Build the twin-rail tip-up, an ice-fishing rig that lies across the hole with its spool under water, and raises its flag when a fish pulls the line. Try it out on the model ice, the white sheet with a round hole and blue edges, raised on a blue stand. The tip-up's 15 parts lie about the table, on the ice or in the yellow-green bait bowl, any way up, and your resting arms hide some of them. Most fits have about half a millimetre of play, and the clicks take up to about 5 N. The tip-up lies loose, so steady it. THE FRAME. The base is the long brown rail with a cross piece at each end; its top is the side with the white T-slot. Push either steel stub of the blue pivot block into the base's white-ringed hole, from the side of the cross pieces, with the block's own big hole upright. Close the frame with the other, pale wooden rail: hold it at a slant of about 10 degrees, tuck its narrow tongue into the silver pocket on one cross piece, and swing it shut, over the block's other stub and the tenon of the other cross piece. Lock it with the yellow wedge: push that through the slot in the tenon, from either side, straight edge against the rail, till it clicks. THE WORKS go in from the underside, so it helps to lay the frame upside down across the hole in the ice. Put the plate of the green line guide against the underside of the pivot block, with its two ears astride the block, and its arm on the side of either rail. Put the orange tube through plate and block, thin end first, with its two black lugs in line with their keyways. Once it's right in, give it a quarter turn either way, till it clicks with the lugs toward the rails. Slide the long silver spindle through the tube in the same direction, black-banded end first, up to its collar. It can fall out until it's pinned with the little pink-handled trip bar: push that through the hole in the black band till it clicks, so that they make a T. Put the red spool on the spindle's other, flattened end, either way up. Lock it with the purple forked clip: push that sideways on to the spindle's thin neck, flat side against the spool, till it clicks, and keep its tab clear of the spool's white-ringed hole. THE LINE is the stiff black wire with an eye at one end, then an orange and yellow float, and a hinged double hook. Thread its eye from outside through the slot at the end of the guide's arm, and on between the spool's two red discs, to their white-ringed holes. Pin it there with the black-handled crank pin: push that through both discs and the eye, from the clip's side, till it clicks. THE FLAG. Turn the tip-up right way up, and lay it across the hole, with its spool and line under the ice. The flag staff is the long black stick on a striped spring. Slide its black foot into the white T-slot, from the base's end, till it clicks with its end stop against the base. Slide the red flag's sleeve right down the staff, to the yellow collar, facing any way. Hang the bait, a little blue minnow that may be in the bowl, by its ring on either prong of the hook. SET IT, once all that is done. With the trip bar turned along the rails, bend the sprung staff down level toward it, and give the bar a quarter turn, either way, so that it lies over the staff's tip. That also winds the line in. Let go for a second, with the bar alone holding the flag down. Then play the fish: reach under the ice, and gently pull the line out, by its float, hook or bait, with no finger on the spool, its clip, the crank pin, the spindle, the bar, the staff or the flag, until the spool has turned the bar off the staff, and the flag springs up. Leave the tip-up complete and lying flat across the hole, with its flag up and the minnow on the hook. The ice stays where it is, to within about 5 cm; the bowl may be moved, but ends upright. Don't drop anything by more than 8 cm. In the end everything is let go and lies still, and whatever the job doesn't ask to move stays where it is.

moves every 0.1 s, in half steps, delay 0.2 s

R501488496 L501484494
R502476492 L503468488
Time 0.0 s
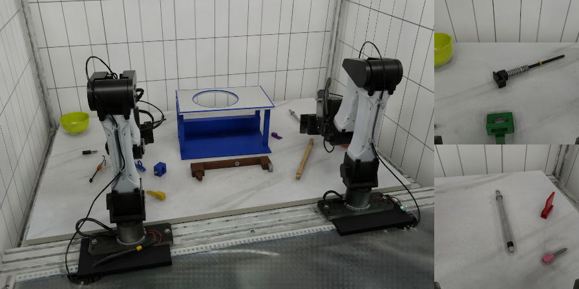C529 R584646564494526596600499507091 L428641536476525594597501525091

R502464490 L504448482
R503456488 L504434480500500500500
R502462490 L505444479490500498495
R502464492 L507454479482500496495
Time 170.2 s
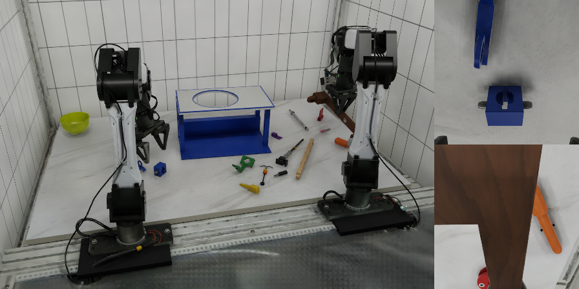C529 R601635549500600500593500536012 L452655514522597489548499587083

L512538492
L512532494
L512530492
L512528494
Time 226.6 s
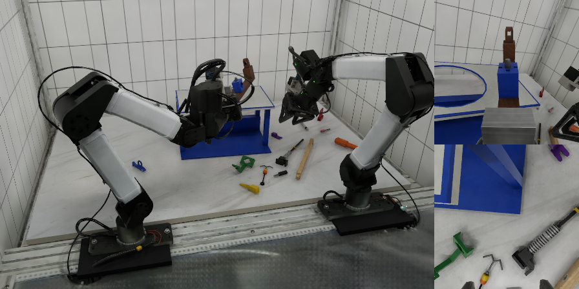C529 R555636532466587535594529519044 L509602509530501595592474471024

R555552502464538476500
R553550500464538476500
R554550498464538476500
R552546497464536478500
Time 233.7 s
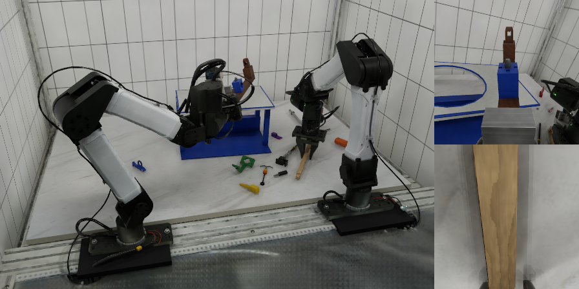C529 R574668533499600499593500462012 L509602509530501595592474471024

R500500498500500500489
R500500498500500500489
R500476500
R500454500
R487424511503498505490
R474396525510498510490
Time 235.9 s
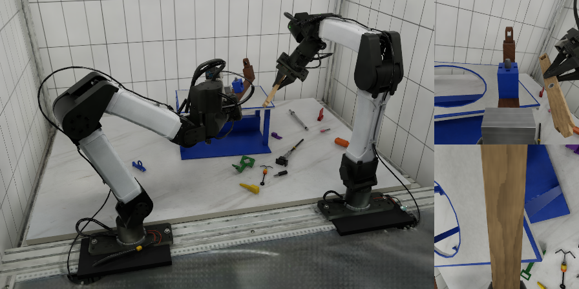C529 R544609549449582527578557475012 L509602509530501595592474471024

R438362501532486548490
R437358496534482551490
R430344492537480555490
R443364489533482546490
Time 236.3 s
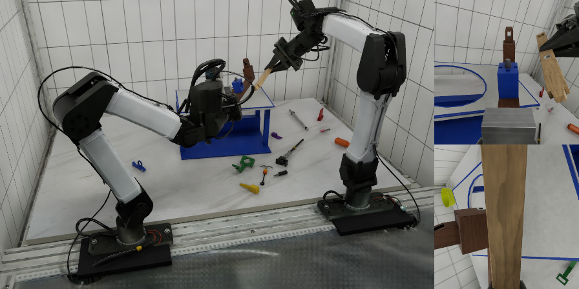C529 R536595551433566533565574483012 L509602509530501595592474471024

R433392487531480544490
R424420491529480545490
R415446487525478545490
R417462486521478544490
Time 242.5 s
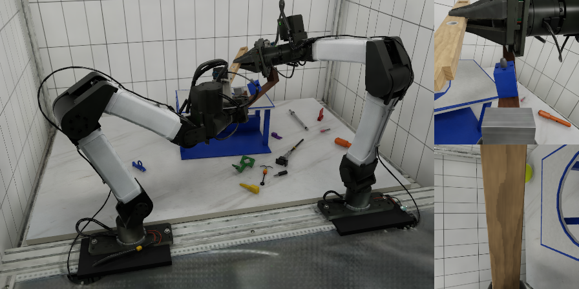C529 R512590545408528527531595506012 L518602504547500588585473454024

R507486506 L435506533498458502490
R507488506 L435508533498458502490
R507488506 L435508533498458502490
R507488506 L435506535498458502490
R507488506 L433506534498458502490
R515490499504504501490 L435506533498458502490
R522492493504508501490 L435508533498458502490
R528496484502510500490 L435506533498458502490
R532496485502512500490 L435506533498458502490
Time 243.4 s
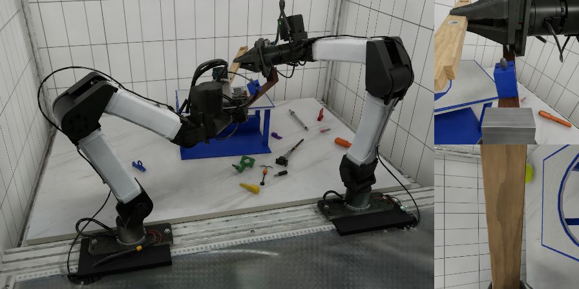C529 R512590544408527527530595507012 L517602504547500588585473454024

R533496489502514500490 L435508533498458502490
R532500493502514498490 L435506533498458502490
R523502499500512498490 L435506533498458502490
R520504500500512498490 L435506533498458502490
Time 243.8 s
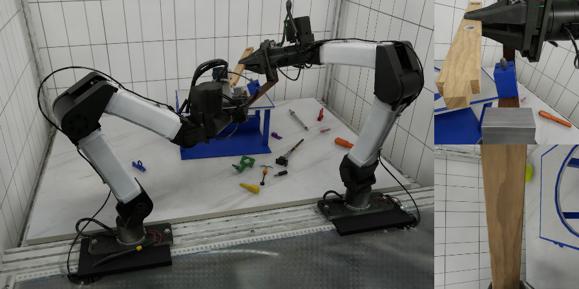C529 R517589539408527530530595507012 L517602504547500588585473454024

R520506500498512498490 L435508533498458502490
R523510497498514498490 L435506533498458502490
R520504502498512498490 L438506531498460502490
R518502500498510498490 L438506531498460502490
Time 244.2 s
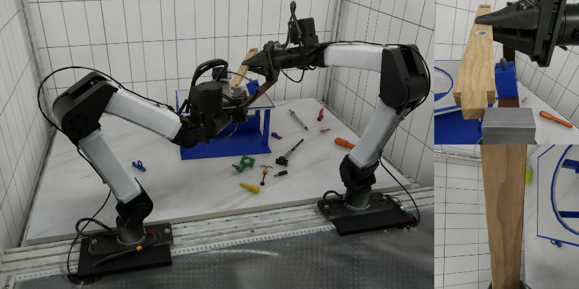C529 R519590538410527533530595506012 L517602505547500588585473455024

R519504498498508498490 L438506531498460502490
R520506492498508498490 L438506531498460502490
R520508492497508497490 L438506529498460502490
R515508495497506497490 L438508529498460502490
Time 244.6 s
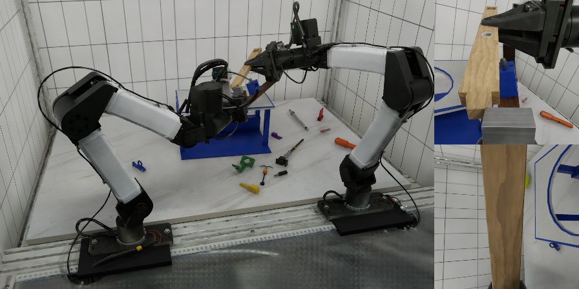C529 R521590538411526537531595507012 L517602505547500588585473455024

R511508498495504497490 L438506529498460502490
R508510500495504497490 L438506529498460502490
R506510499495504497490 L440506530498462502490
R506510499495504497490 L440506530498462502490
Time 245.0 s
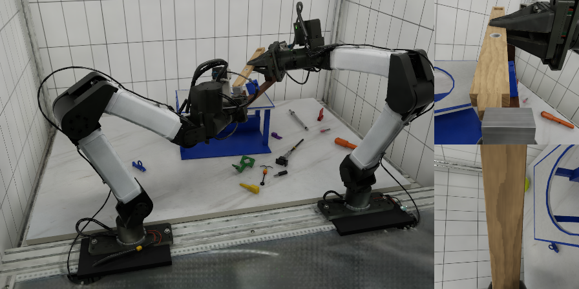C529 R522589537411526538531595507012 L517602505546500589586473456024

R506510499495504497490 L441506528498462502490
R506510499495502497490 L442506528498462502490
R506510499495502497490 L442506528498462502490
R506510499 L442506528498462502490
R506508499 L442506528498462502490
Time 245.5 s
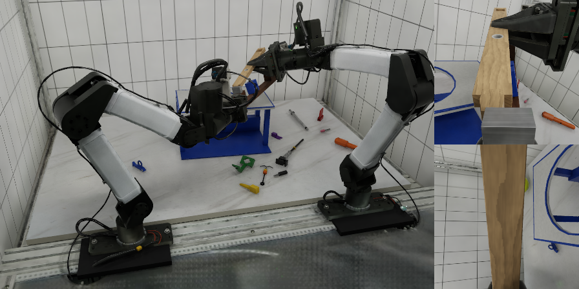C529 R522589537412526539531595506012 L517602505546500589586473456024

R506508499 L442506528498462502490
R504508499 L445506527498464502490
R504506499 L452506522498468502490
R504506499 L460506516498474502490
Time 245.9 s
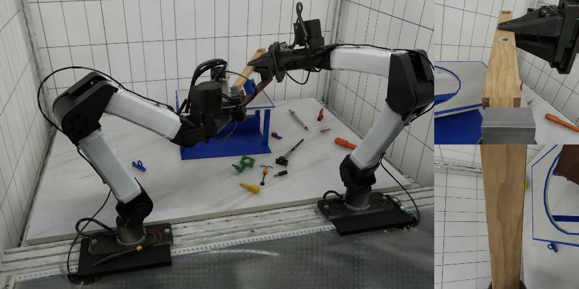C529 R522590537412527539531595506012 L514602506541500591588473460024

R504506499 L464506514498476502490
R504506499 L464506514498476502490
R504506499 L464506514498476502490
R504506499 L464506514498476502490
R502504498 L464506514498476502490
R501504496 L464506514498476500490
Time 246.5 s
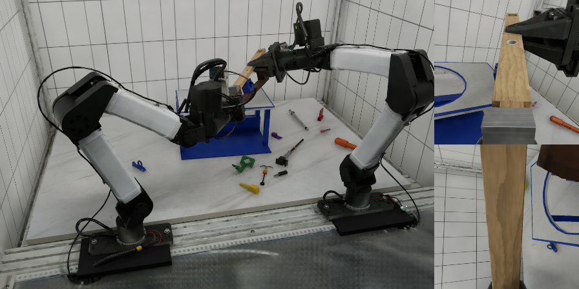C529 R522590537412527539532595505012 L514602507541500591588473461024

R501502496 L464504514498476500490
R501502496 L464504514498476500490
R501502496 L469504511498480500490
R499502496 L475502509500484500490
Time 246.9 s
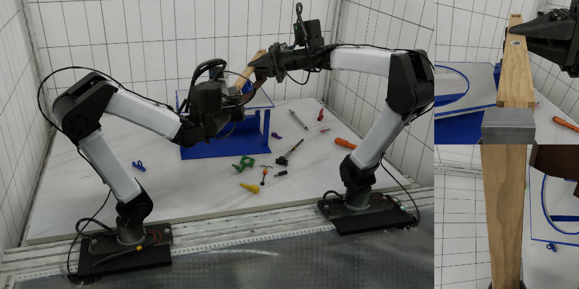C529 R523590537412528539532595504012 L513602507538500592589474463024

R499502496 L480500506500488498490
R499502496 L482500506500488498490
R499502496 L482500506500488498490
R499502496 L482500506500490498490
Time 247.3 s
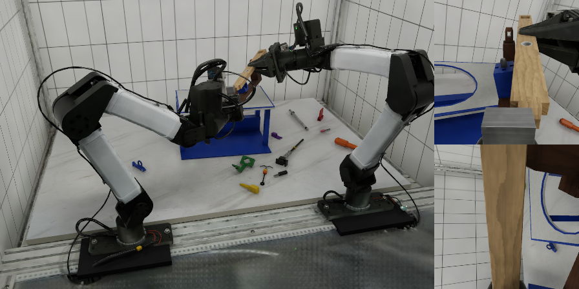C529 R523590537412528539532595504012 L511602508535501594591474466024

R499502496 L484500507500490498490
R499502496 L485500505500490498490
R497502495 L485500505500490498490
R498502498 L485500505500490498490
L484500507500490498490
L485500505500490498490
L485500505500490498490
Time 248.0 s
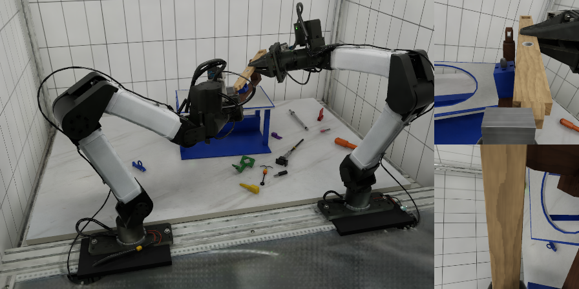C529 R523590537412528539532595504012 L511602508535501594591474467024

L485500505500490498490
L485500505500490498490
L485500505500490498490
L487500505500492498490
L489498504500494498490
L496498501
R492502508500500500490 L496498501
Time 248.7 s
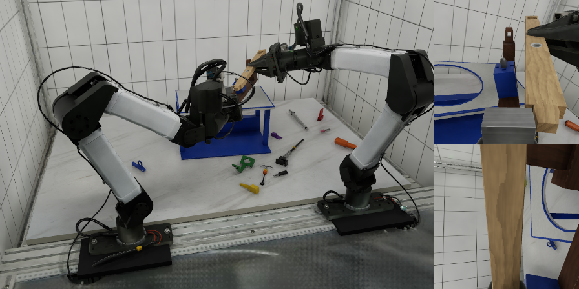C529 R523590537412528538532595504012 L510603508532501595592475470024

R482498514502498502490 L505498497
R482494514 L509500496
R478492518503496503490 L512500494500506500490
R476482515505494505490 L512500494500508500490
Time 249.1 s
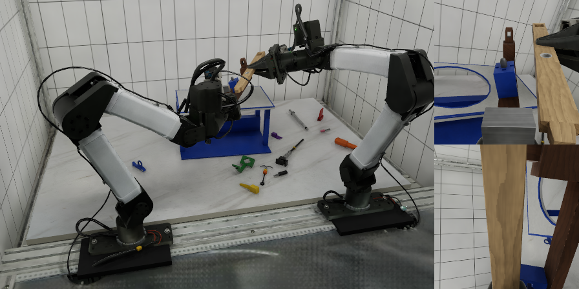C529 R522593537412531535534594503012 L508602509528501596593474474024

R474474517506494508490 L513500495500508500490
R472470516508494508490 L513500495500508500490
R472470516508494508490 L516500493500510500490
R470468516508494508490 L518500494500510500490
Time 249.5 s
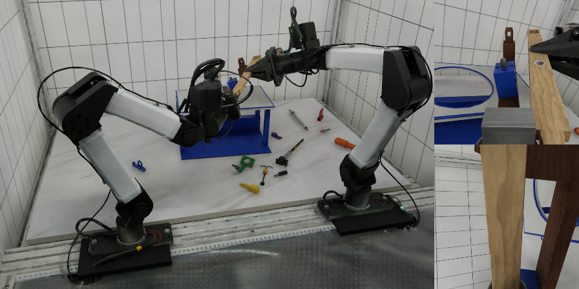C529 R520595538411532532534594502012 L507602509526501597593474475024

R472470516508496508490 L518500492500512500490
R478470514510498508490 L521500490500514498490
R483468513510500508490 L525500491500514500490
R483468511510500508490 L525500489500516500490
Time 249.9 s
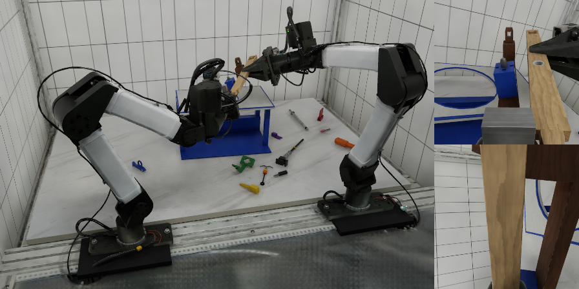C529 R518595539410532529534594502012 L506602510524501597594474477024

R485470511508500508490 L525500489500516500490
R485470511508500508490 L525500489500516500490
R485470511508500508490 L525500489500516500490
R485470511508500508490 L525500489500516500490
R485470511508500508490 L525500489500514500490
R485472511508502508490 L523502491500514500490
R490476508507502506490 L522504493500514500490
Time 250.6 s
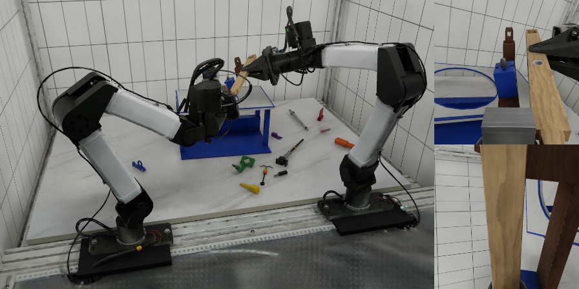C529 R518594539409531528533594504012 L506602510524500597594474477024

R494484507503504505490 L520504492500512500490
R496488507 L522508493498512502490
R496492507 L522510493497512503490
R496492507 L522510493497512503490
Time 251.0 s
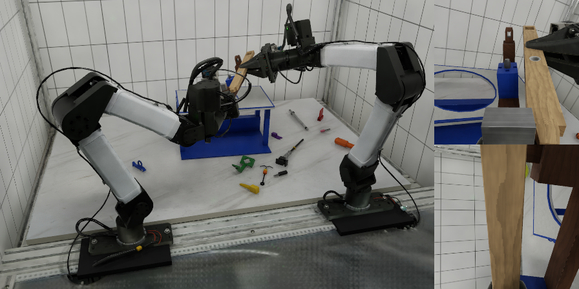C529 R517592539408528528531595507012 L506601510524499597593473477024

R496492507 L522510493497512503490
R496492507 L522510493497512503490
R498492508 L522510493497512503490
R498492508 L522510493497512503490
R499494506 L522510493499512504490
R499494506 L522510493499512504490
R499494506 L520510492499512504490
R499494506 L520510492499512504490
R499494506 L520510492499512504490
R497494505 L520510492499512504490
R499494506 L520510492499512506490
R499496504 L520510492499512506490
R499496506 L520510492499512506490
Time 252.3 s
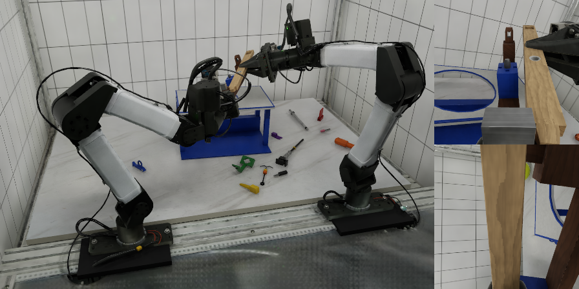C529 R516592539408528528531595508012 L506601510524499597593472477024

R499496506 L522510493499512506490
R499496504 L522512493499512506490
R499496504 L522512493497512505490
R499496506 L522512493497512505490
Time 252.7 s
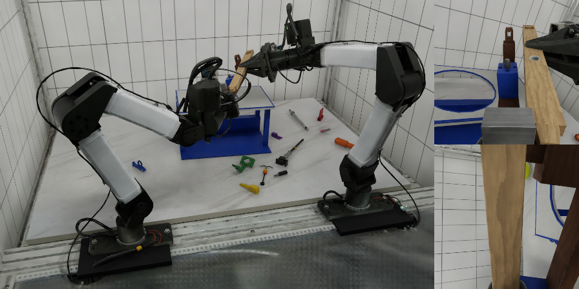C529 R516592539408527528531595508012 L506601510524499597593472477024

R499496506 L522512493499512506490
R499496504 L522512493499512506490
R499496504 L522512493499512506490
R499496506 L522512493499512506490
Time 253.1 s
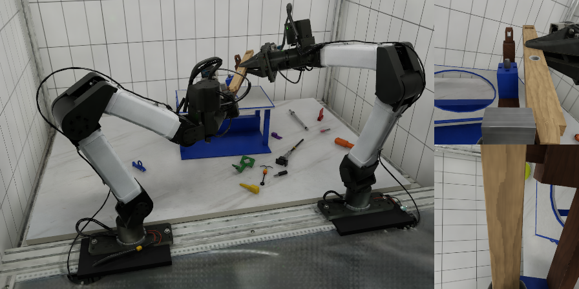C529 R516592539408527528531595508012 L506601510524499597593472477024

R499498504 L520512492499512506490
R499498504 L522512493499512506490
R501496504 L520512492499512506490
R501496506 L520512492499512506490
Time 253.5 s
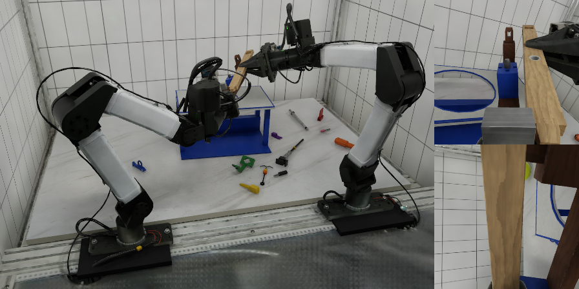C529 R516592539408527528531595508012 L506601510524499597593472477024

R488494506500500500490 L520512492499510506490
R478494505500498498490 L520510492499510506490
R472492506 L520512492499510506490
R481494504500498498490 L522512493497512505490
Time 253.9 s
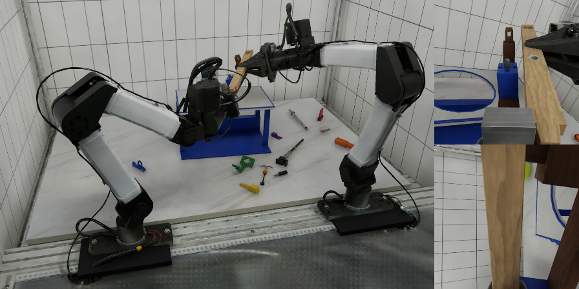C529 R515591539408527528531595508012 L506601510524499597593471477024

R485496503 L522512493497512505490
R487498503499500496490 L522512493499512506490
R483500504499498496490 L522512493499512506490
R481500504 L525512491499512506490
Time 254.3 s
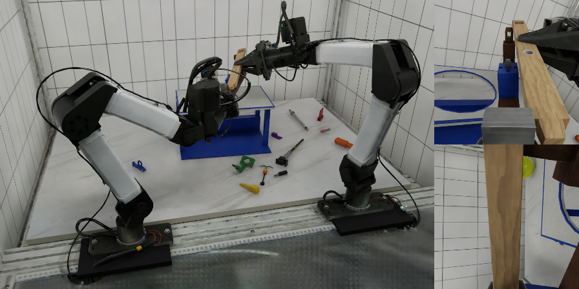C529 R512590539407527525530595509012 L505601510523499597593471477024

R481504502501498496490 L527514490498514508490
R485504501 L529514488498516508490
R490504500 L531514489496518507490
R494506501 L534514487498518508490
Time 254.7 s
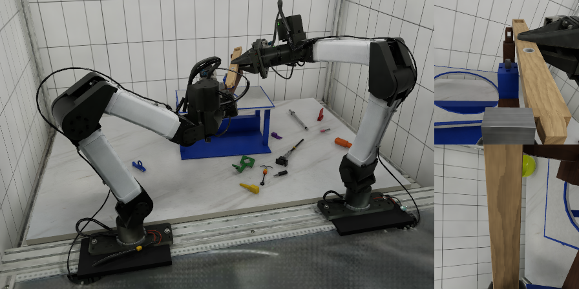C529 R510589540407528524531595510012 L504600511521498598593471480024

R494506499 L534514487498518508490
R494506499 L534514487498518508490
R494506499 L534514487498518508490
R494506499 L534514487498518508490
R494506499 L534514487498518508490
R490508500497498497490 L534514487498518508490
R484512500493496496490 L534514487498518508490
R484512500493496496490 L534514487498518508490
R488512499493498496490 L538514488498520508490
R492512498495500497490 L540514486498522508490
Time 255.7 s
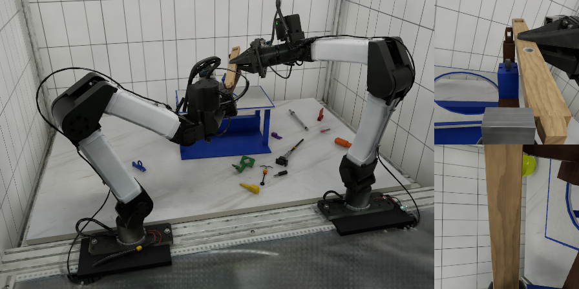C529 R508589540407528523531595510012 L503600511519498598594471481024

R495512497495500497490 L540514484498522508490
R495512497495500497490 L540514484498522508490
R495512497495500497490 L540514484498522508490
R495512497495500497490 L540514484498522508490
R495512497495500497490 L540514484498522508490
R495512497495500497490 L540514484498522508490
R495512497495500497490 L540514484498522508490
R495512497495500497490 L540514484498522508490
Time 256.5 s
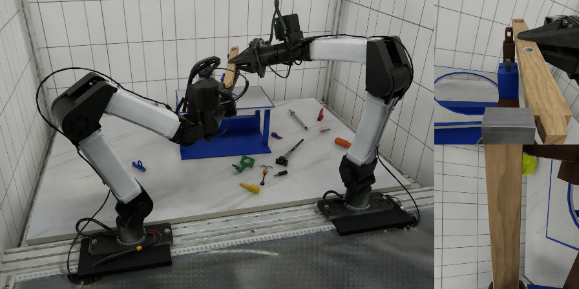C529 R508589540407528522531595510012 L503600511519498598594471482024

R495512497495500497490 L540514484498522508490
R495512497495500497490 L540514484498522508490
R495512497495500497490 L540514484498522508490
R495512497495500497490 L540514484498522508490
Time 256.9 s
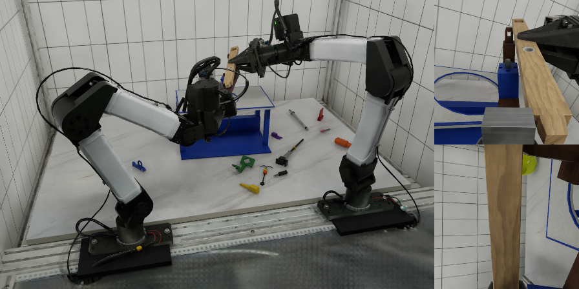C529 R508589540407528522531595510012 L503600511519498598594471482024

R495512497495500497490 L540514484498522508490
R495512497495500497490 L540514484498522508490
R495512497495500497490 L540514484498522508490
R495512497495500497490 L540514484498522508490
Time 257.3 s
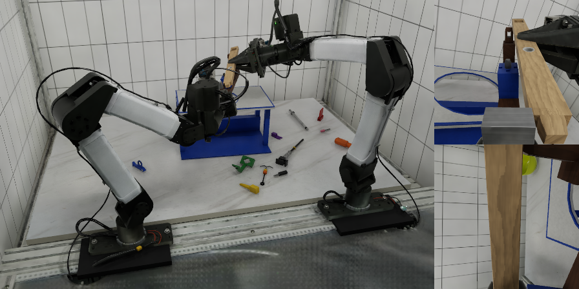C529 R508589540407528522531595510012 L503600511519498598594471482024

R495512497495500497490 L540514484498522508490
R495512497495500497490 L540514484498522508490
R495512497495500497490 L540514484498522508490
R495512497495500497490 L540514484498522508490
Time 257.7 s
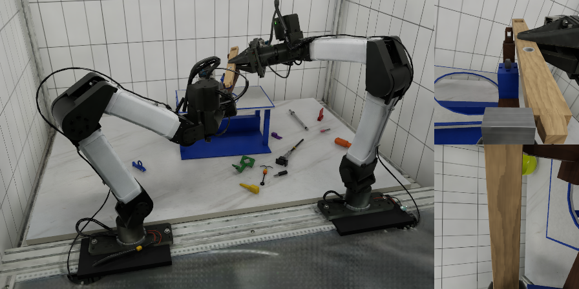C529 R508589540407528522531595510012 L503600511519498598594471482024

R495512497495500497490 L540514484498522508490
R492512498494504499490 L540514484498522508490
R488510499496508499490 L540514484498522508490
R488510499496506499490 L540514484498522508490
R490512500496506499490 L542514485498524508490
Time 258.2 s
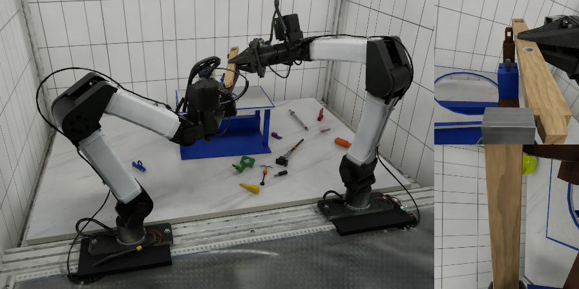C529 R508589541407528523531595510012 L503600511519498598594471482024

R492512498496504499490 L542514485498524508490
R492512498494504499490 L544514485498524508490
R492512498494502499490 L545514483498524508490
R494512499 L545514483498524508490
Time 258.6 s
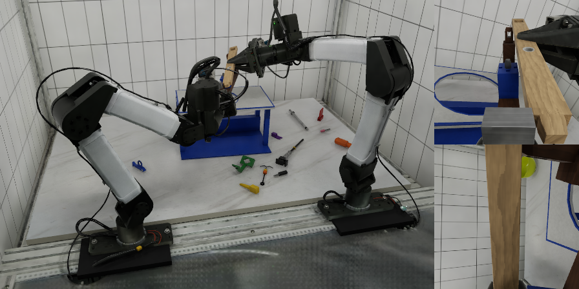C529 R507589541407528524531594510012 L503600511518498598594471482024

R494510499 L545514483498524508490
R494512499 L545514483498524508490
R494512499 L545514483498524508490
R494512499 L545514483498524508490
R494512499 L545514483498524508490
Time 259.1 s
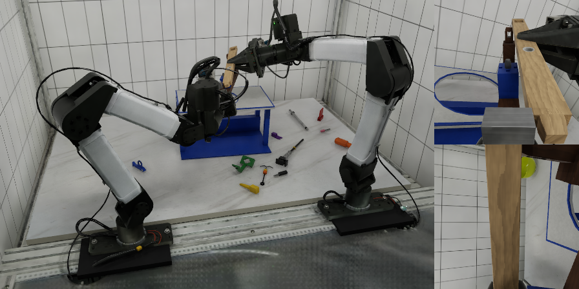C529 R507589541407528525531594510012 L503600511518498598594470482024

R494512499 L545514483498524508490
R494512499 L545514483498524508490
R494512499 L545514483498524508490
R494512499 L545514483498524508490
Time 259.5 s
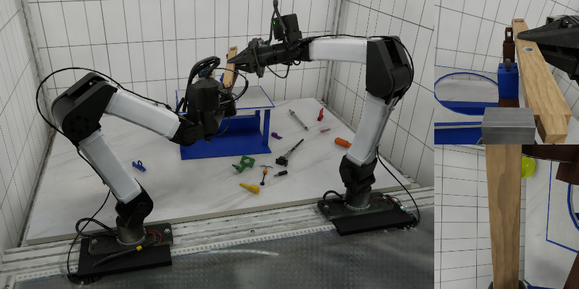C529 R507589541407528525531594510012 L503600511518498598594470482024

R494512499 L545514483498524508490
R494512499 L545514483498524508490
R494512499 L545514483498524508490
R494512499 L545514483498524508490
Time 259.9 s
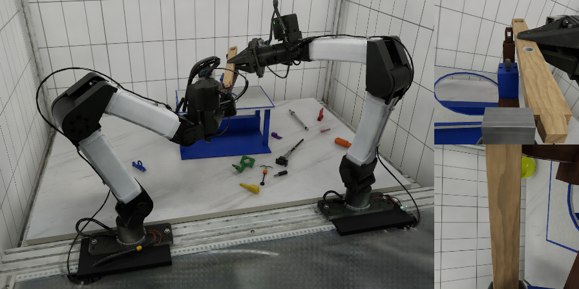C529 R507589541407528525531594510012 L503600511518498598594470482024

R494512499 L545514483498524508490
R494512499 L545514483498524508490
R494512499 L545514483498524508490
R494510499 L545514483498524508490
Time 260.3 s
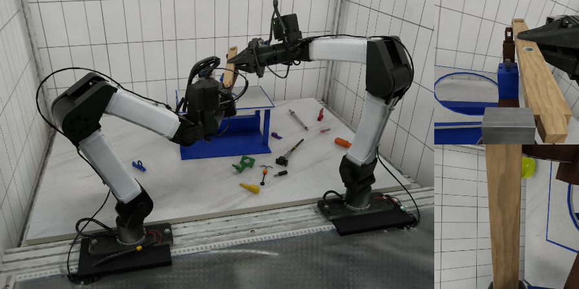C529 R507589541407528525531594510012 L503600511518498598594470482024

R492512498496504501490 L545514483498524508490
R490512498498506502490 L544514485498524508490
R490512498496506501490 L545514483498524508490
R492512498496506501490 L545514483498526508490
R494512499496504499490 L547514484498526508490
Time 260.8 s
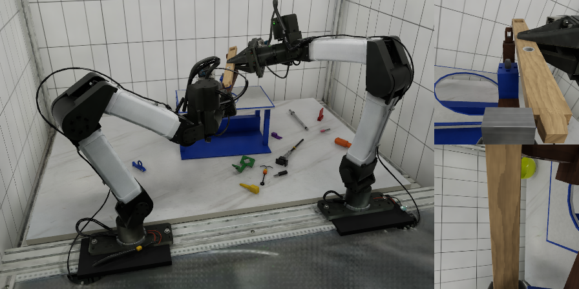C529 R507589541407528526531594510012 L502600511517498598594470483024

R495512497 L547514484498526508490
R495512497 L547514484498526510490
R495512497 L547514484498526510490
R495512497 L547514484498526510490
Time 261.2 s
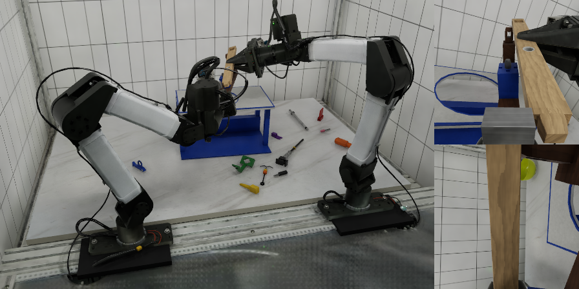C529 R507589541408528526531594510012 L502600511517498598594470483024

R495512497 L547514484498526510490
R495512497 L547514484498526508490
R495512497 L547514484498526510490
R495512497 L547514484498526510490
R495512497 L547514484498526510490
R495512497 L547514484498526510490
